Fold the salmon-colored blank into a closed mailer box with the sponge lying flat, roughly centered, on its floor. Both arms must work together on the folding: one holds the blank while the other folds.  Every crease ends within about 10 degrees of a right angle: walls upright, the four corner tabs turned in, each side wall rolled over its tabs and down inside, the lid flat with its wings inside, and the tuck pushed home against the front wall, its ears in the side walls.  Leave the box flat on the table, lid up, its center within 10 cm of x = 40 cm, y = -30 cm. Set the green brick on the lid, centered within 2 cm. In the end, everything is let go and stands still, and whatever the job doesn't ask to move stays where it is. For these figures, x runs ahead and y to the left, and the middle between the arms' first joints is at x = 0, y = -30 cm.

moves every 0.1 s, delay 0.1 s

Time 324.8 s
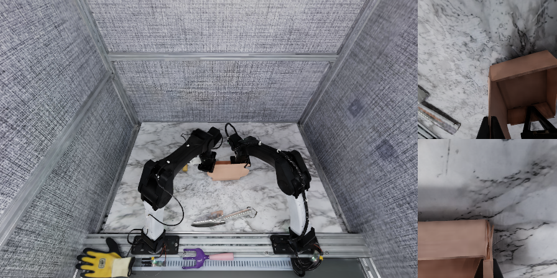C550 R541717373498600508600501506011 L502691355516599499525497597002

R502500500500499499511 L501500501506499501500
L502502503504499501500
R501486505 L503502505503499501500
R500471510 L503503504
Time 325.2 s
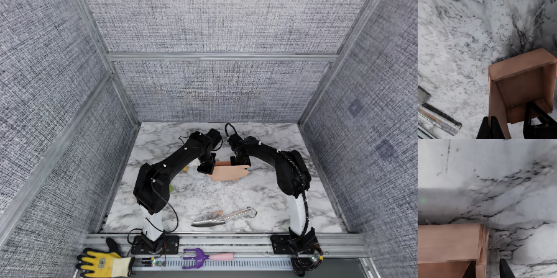C550 R541717372499600507600501507021 L501690354516599503525493597002

R499467512 L502503503
R501468513 L502503502
R507477506 L501503501
R518482505498501498500 L500502501
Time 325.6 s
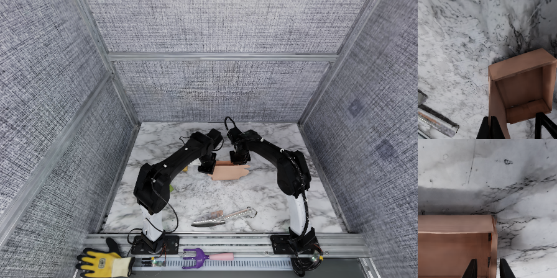C550 R540706376498600509600502508021 L502690355515599505525491597002

R524484507 L500502500
R534486507498500499506 L500502500
R539483508499498500506 L500502500
R539479508500497500500
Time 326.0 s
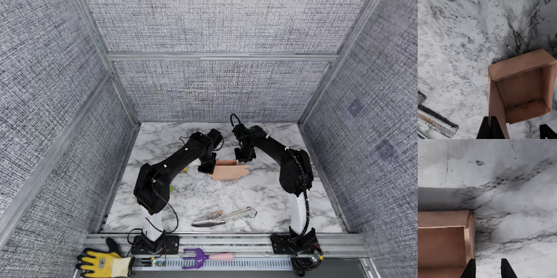C550 R549705377500600505600499506027 L502690355515599505524491597002

R539477503501496501514
R539476498502495502514
R539479495501495502508
R539485488500495502514
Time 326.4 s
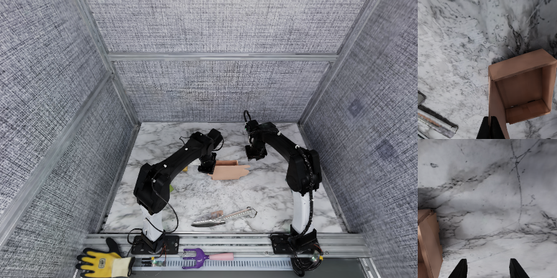C550 R564700378501600504600499508040 L502690355515599505524491597002

R537492483500495502514
R535496479500495502507
R533496481502495503514
R531496484503495503514
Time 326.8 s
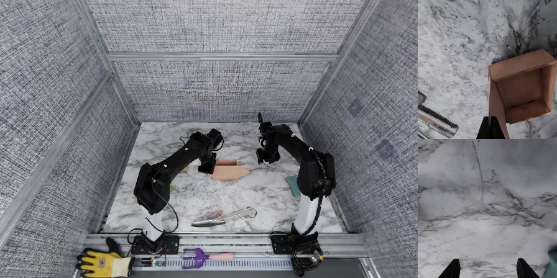C550 R577701370502600500599498510059 L502691355515599505524492597002

R531498483503495503508
R520497490503495503500
R520498489504495503514
R523499488504495503514
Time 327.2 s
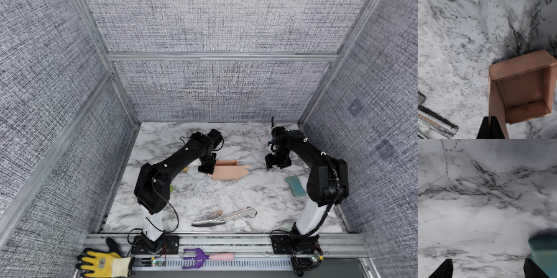C550 R587702364502600499599498513073 L502691355515599505524492597002

R530501481503496503508
R522498489503497502500
R522499490503496502505
R524500488503495502505
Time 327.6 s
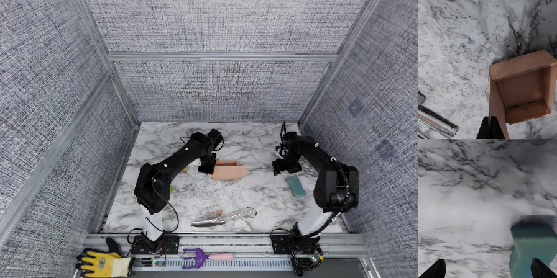C550 R597703358501600498599499514082 L502691355515599505524492597002

R528502482502495502500
R524499487502497502500
R518498491503496502500
R515499494503496501500
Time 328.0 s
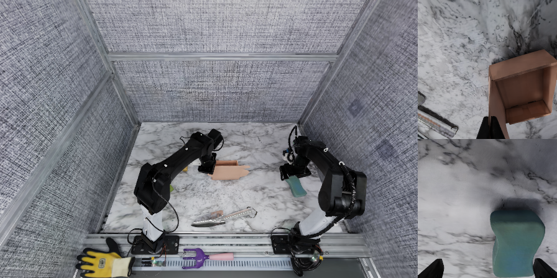C550 R605705352500600497599500516084 L502691355515599505524492597002

R513500492502496501500
R513499493502497501500
R511499495503497501500
R509498496503498501500
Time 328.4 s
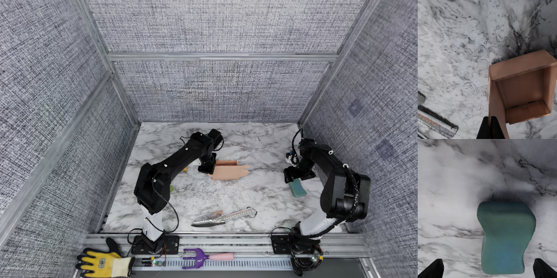C550 R610706348500600497598501519084 L502691355515599505524492597002

R507498497503498501500
R506498498502499501500
R506498498
R507498497
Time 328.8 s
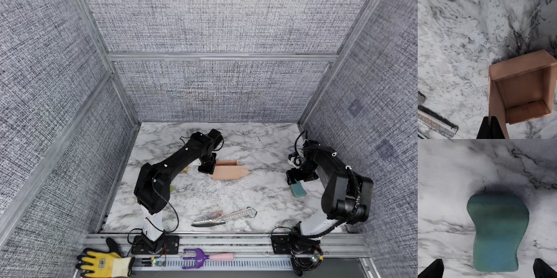C550 R612706347500600497598501520084 L502691355515599505524492597002

R504498498
R502498499
R500497501
R500497502
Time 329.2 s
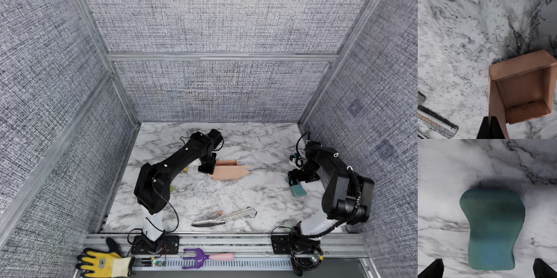C550 R613706346500600496598501520084 L502691355515599505524492597002

R500496502
R500496502
R499497502
R499498502
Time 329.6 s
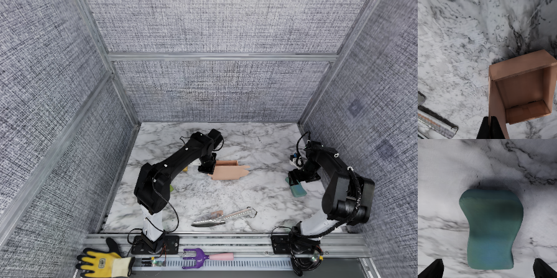C550 R614706346500600498598500520084 L502691355515599505524492597002

hold
hold
hold
hold
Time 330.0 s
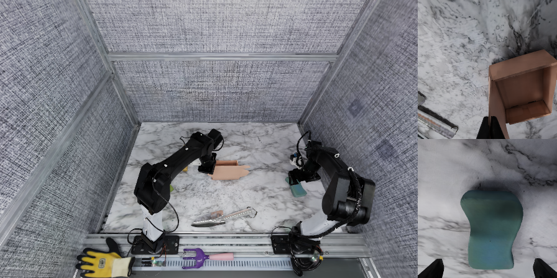C550 R613706346499600498598501520084 L502691355515599505524492597002

hold
R500508499495499499500 L500501500
R501515498489500497500 L500503500
R501521498485500497500 L500503500
R502523498483501496500 L500503500
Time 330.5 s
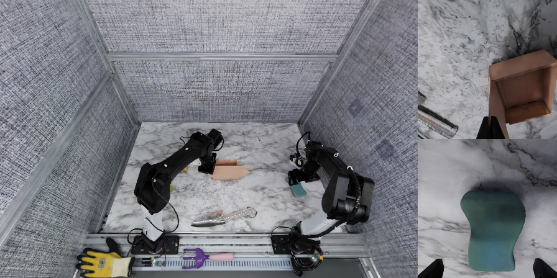C550 R613709346499600493598503520084 L502691355515599505524492597002

R502518498486501496500 L500503499
R502513498490501496500 L500503499
R502511497493501496500 L499502499
R502510497495500497500 L499502498
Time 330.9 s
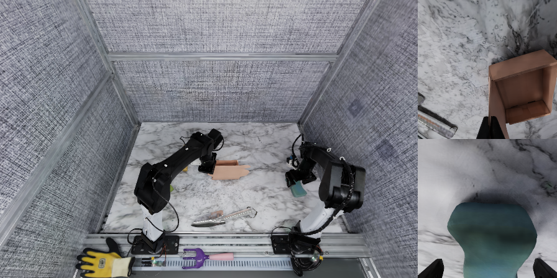C550 R613713347500599484598503520084 L502691355515599505524491597002

R502512498496500497500 L499502498
R501514497496500498500 L499502498
R501515496496500498500
R500513494495500498500
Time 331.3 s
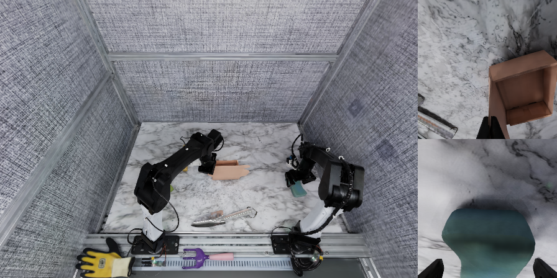C550 R614715348501599485598502520084 L502692355515599505524492597002

R500510494495500498500
R500508495495500498479
R500508494495500498479
R500508494495500498488
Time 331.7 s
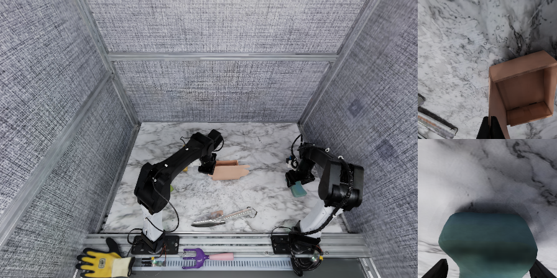C550 R614716348501599485598502520065 L502692355515599505524492597002

R500506494495500499500
R500504496497500499500
R500501497
R500500498499500500479
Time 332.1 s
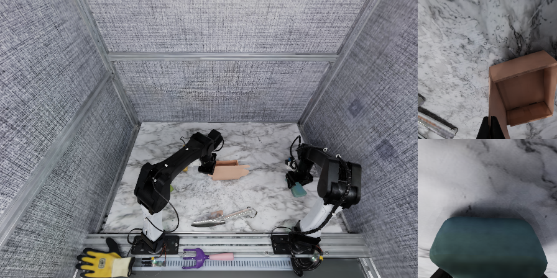C550 R614718347503598481598501520065 L502692355515599505524492597002

R500500498499500500479
R499499498499500500488
R499499498499500500492
R499500499500500500493
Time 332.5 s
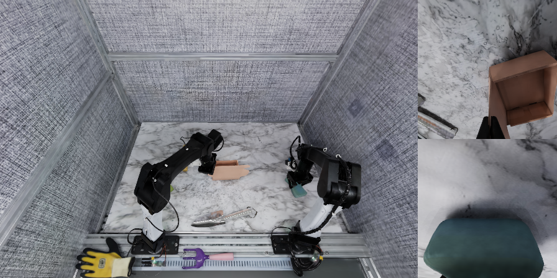C550 R614717346503598481598501520050 L502692355515599505525492597002

R500500499500500500493
hold
hold
hold
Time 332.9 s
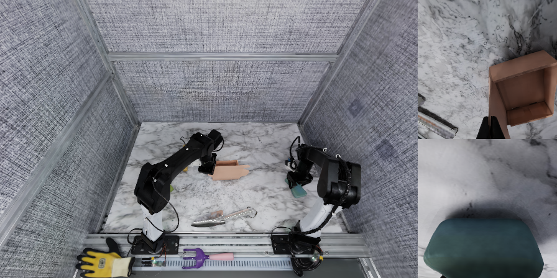C550 R614718346503598480598501520050 L502692355515599505525492597002

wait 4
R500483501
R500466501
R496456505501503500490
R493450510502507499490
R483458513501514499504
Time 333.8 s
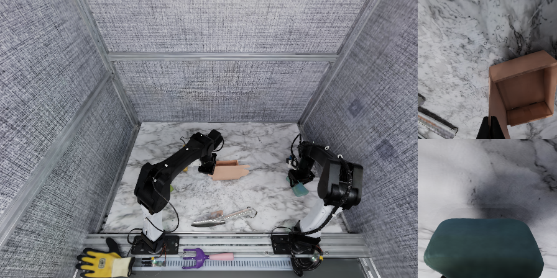C550 R613709348503598481598501518050 L502692355515599505525492597002

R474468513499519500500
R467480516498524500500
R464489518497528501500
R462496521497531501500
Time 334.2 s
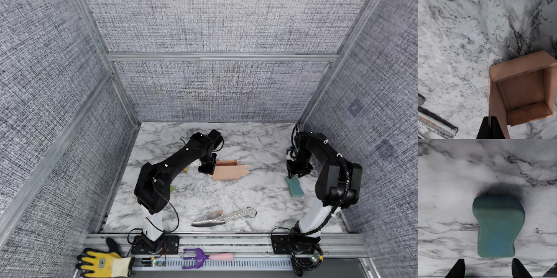C550 R605701353502598481600498501044 L502692355515599505525492597002

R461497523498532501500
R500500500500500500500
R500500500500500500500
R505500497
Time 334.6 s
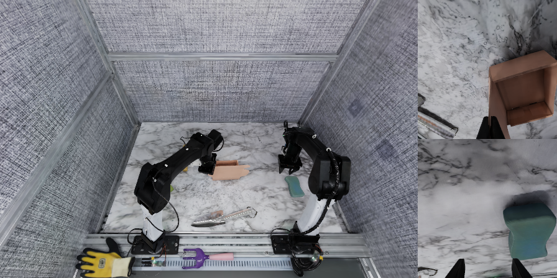C550 R599703355499597477599498488044 L502692355515599505525492597002

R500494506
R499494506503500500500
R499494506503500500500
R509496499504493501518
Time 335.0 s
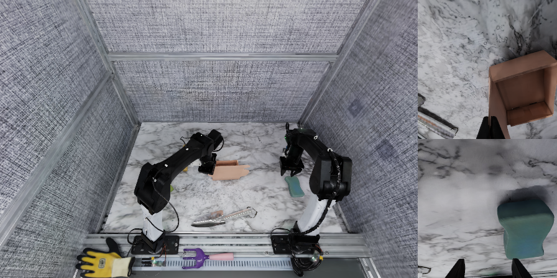C550 R600703355499597476599498487044 L502692355515599505525492597002

R518499491504485501518
R526501483504479502530
R531501479504476501520
R532501482505475501515
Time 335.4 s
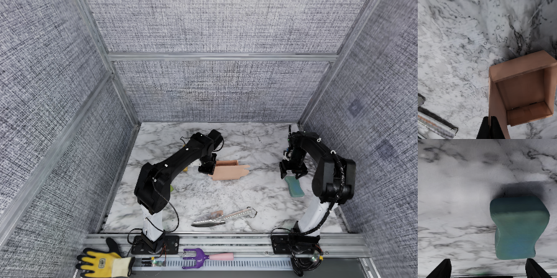C550 R605704350501597477600500501080 L502692355515599505525492597002

R530503484506475501505
R526508488505481501500
R522513490504487500500
R515519497504492500500
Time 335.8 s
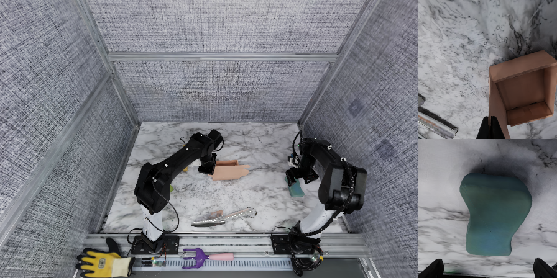C550 R613706343503598479598501517084 L502692355515599505525492597002

R509521501504494500500
R506519505504496500500
R505516506504497499500
R504515505503498499500
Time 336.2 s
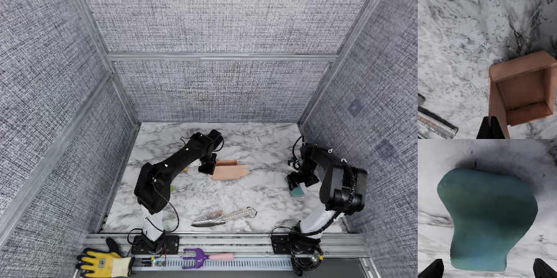C550 R615712342503598481598501521084 L502692355515599505525492597002

R503515503
R503515503
R503515502
R502515501
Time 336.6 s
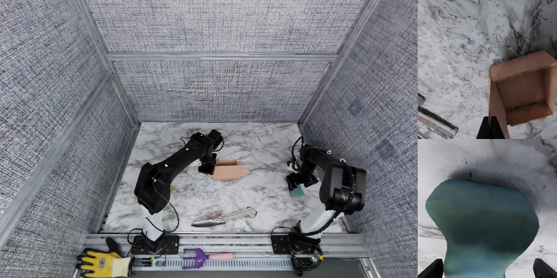C550 R615715343504598482598500522084 L502692355515599505525492597002

R502514501
R502511501
R502508501
R502506500
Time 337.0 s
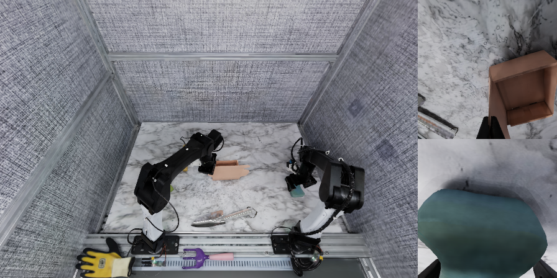C550 R615717343504598483598500522084 L502692355515599505525492597002

R502505499
R502505499
R501505499
R501505499
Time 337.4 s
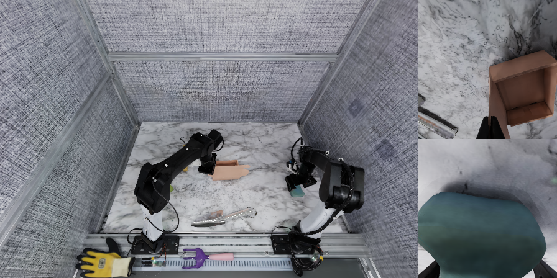C550 R615718343504598483597500522084 L502692355515599505525492597002

R501503499
hold
hold
hold
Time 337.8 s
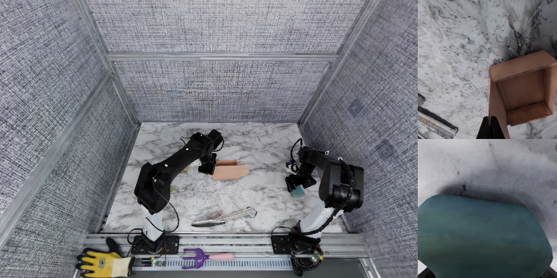C550 R615718343504598482597500523084 L502692355515599505525492597002

hold
hold
R500500500500500500485
R500500500500500500485
R500500500500500500491
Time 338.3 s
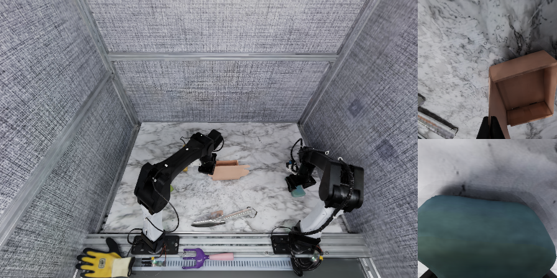C550 R615718343504598482597500523071 L502692355515599505525492597002

hold
hold
hold
R500500500500500500484
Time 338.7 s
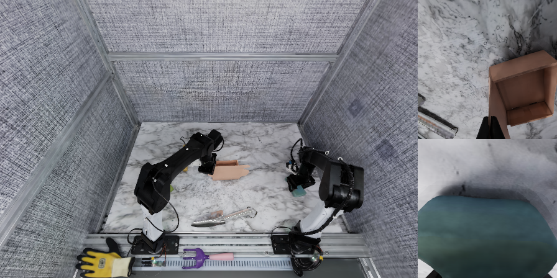C550 R615718343504598482597500523070 L502692355515599505525492597002

R500500500500500500484
R500500500500500500491
hold
hold
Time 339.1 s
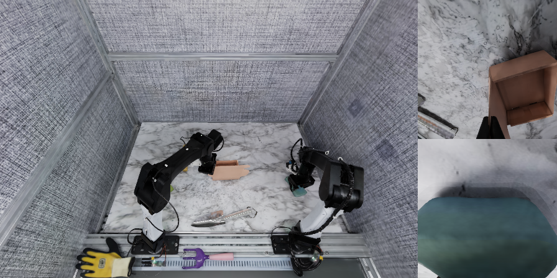C550 R615718343504598482597500523055 L502692355515599505525492597002

hold
R500500500500500500484
R500500500500500500484
R500500500500500500486
R500500500500500500487
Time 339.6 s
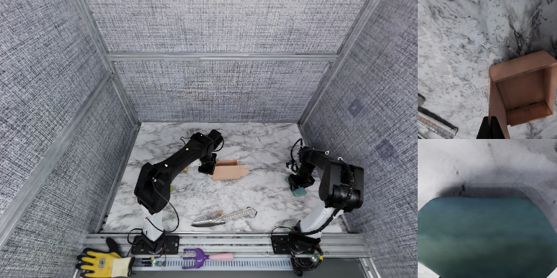C550 R615718343504598482597500523052 L502692355515599505525492597002

R500500500500500500488
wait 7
R500492501
R500484503
R498473504
R496464507
R491459507
